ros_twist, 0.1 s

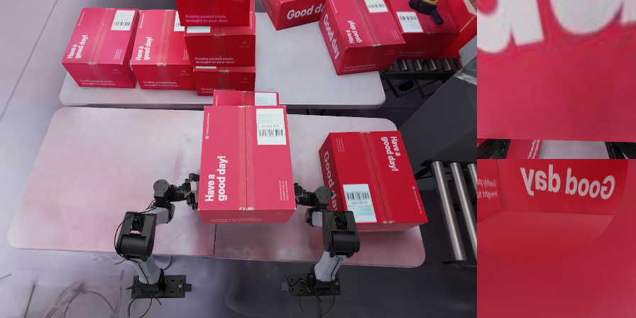R 332 -153 164, 15 99 1, 99 -15 6, 94. L 349 107 169, 13 -99 -1, -98 -13 -13, 94. Camera -17 0 1248, 42 -1 -91, -1 -100 1

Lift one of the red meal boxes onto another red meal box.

right_twist: {linear: {x: 0.012, y: -0.001, z: -0.011}, angular: {x: 0.00, y: 0.00, z: 0.00}}
right_gripper: {position: 0.095}
left_twist: {linear: {x: 0.016, y: -0.001, z: -0.010}, angular: {x: -0.02, y: 0.01, z: 0.06}}
left_gripper: {position: 0.094}
